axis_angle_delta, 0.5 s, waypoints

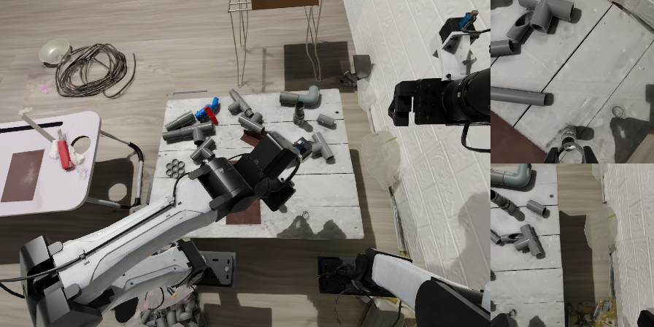R 273 -254 306, 45 1 -89, 0 -100 -1, 95. L 194 -16 138, 33 -38 -87, -76 -65 0, 20. Camera 0 0 700, 39 12 -91, 5 -99 -11

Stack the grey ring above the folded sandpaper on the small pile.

right position: 0.0 0.0 0.0
left position: -1.3 2.1 -3.0; rotation: 0.53 0.65 -0.54 1.5; gripper: 1.7
